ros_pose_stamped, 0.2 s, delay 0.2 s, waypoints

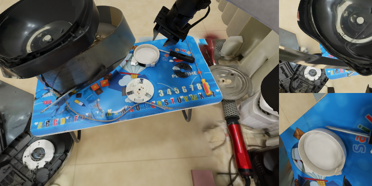R 495 -49 92, 19 33 -93, -34 -86 -37, 35. L 279 353 313, 46 0 -89, 0 -100 1, 92. Camera 105 2 453, 46 3 -89, 3 -100 -2
right_pose: {position: {x: 0.4949, y: -0.0490, z: 0.0916}, orientation: {x: -0.963, y: 0.188, z: -0.063, w: 0.182}}
right_gripper: {position: 0.0352}
left_pose: {position: {x: 0.2788, y: 0.3533, z: 0.3131}, orientation: {x: 0.972, y: 0.002, z: 0.237, w: 0.003}}
left_gripper: {position: 0.0918}

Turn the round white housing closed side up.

right_pose: {position: {x: 0.4946, y: -0.0439, z: 0.0656}, orientation: {x: -0.967, y: 0.185, z: -0.058, w: 0.165}}
right_gripper: {position: 0.0358}
left_pose: {position: {x: 0.2789, y: 0.3533, z: 0.3132}, orientation: {x: 0.971, y: 0.002, z: 0.237, w: 0.003}}
